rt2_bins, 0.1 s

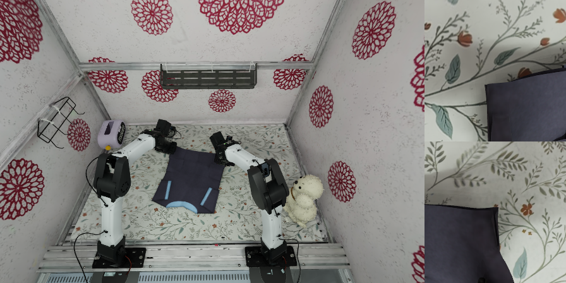R 426 -146 73, 43 -11 -90, -24 -97 1, 12. L 499 152 73, 41 -13 -90, -28 -96 1, 11. Camera -130 -67 875, 65 -1 -76, -1 -100 0

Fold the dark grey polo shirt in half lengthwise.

0 125 128 132 126 118 128 255 126 129 132 125 119 129 255
